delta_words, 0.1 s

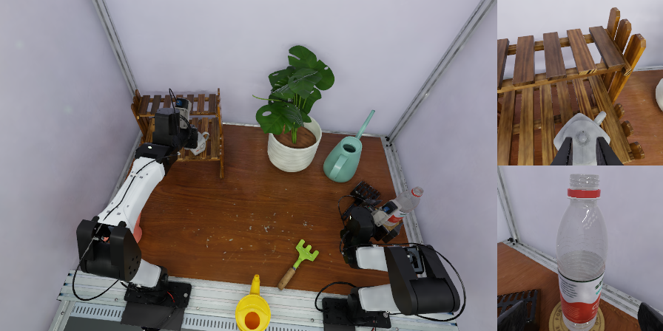R 482 805 375, 87 11 49, 49 -2 -87, 90. L -180 657 604, 15 50 85, 99 0 -17, 21. Camera 943, 2 82 57, 100 -2 0

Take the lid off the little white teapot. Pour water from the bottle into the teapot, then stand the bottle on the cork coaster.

R open 1 L up 4 away 1 tipaway 1 close 1
